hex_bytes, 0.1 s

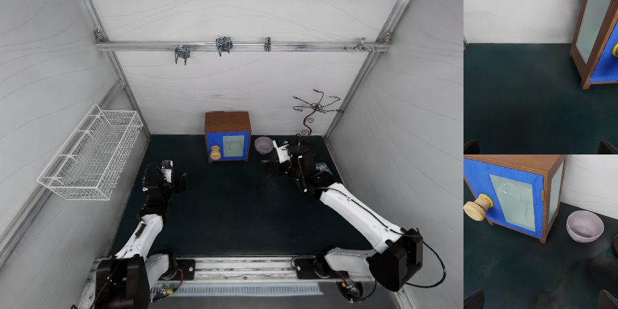R 179 620 491, -37 50 78, 90 0 43, 93. L -253 718 477, 4 37 93, 100 0 -4, 94. Camera 883, 1 77 64, 100 -1 0

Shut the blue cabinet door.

done
